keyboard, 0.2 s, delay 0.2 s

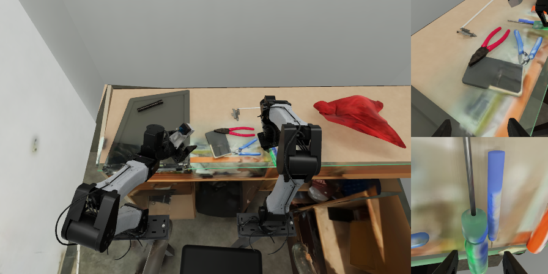R 294 893 454, 28 95 -12, 95 -26 17, 44. L -44 825 444, 68 48 55, 59 7 -80, 53. Camera 937, 2 87 49, 100 -2 0

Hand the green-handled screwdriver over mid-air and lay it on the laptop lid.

R> f7 s1 k2
